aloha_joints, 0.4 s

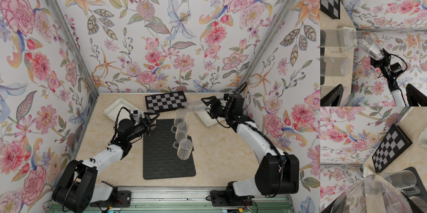R joints 2 83 62 -7 -31 60, 428 -200 252, 74 54 -40, -16 -44 -88, 73. L joints -22 76 33 40 33 -90, 326 69 248, 56 -83 -4, 4 -2 100, 91. Camera -121 59 901, 64 -1 -77, -1 -100 0
[-0.389, 1.332, 0.577, 0.705, 0.584, -1.566, 0.99, 0.039, 1.455, 1.084, -0.115, -0.534, 1.043, 0.79]

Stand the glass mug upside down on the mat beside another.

[-0.389, 1.332, 0.618, 0.709, 0.573, -1.585, 1.00, 0.259, 1.460, 0.805, 0.570, -0.643, 1.496, 0.34]
